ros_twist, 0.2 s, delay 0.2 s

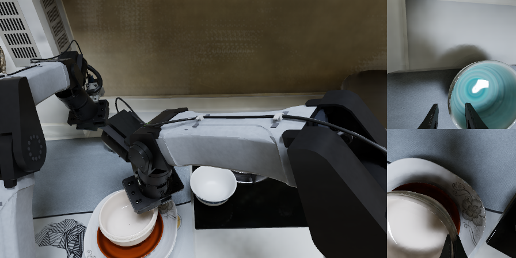R 263 80 83, 23 18 -96, 50 -87 -4, 4. L 525 255 73, 36 -10 -93, -1 -99 11, 34. Camera -64 -11 569, 75 0 -66, -2 -100 -2

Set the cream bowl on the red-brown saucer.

right_twist: {linear: {x: 0.000, y: -0.003, z: 0.000}, angular: {x: -0.01, y: -0.01, z: 0.00}}
right_gripper: {position: 0.000}
left_twist: {linear: {x: 0.001, y: 0.000, z: 0.004}, angular: {x: 0.02, y: -0.02, z: 0.00}}
left_gripper: {position: 0.034}
